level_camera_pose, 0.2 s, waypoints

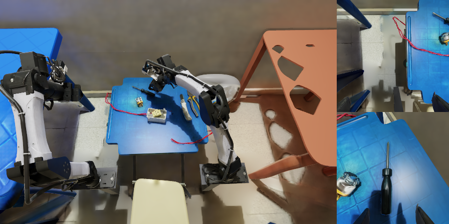R -77 814 632, -58 76 30, 44 -3 90, 50. L -388 611 418, -1 89 46, 100 0 3, 92. Camera 910, 1 87 49, 100 -1 0
R481704408442576530544497590050 L403653355499589546600500503092

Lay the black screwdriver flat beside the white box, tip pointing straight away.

R473705410441574533544496590050
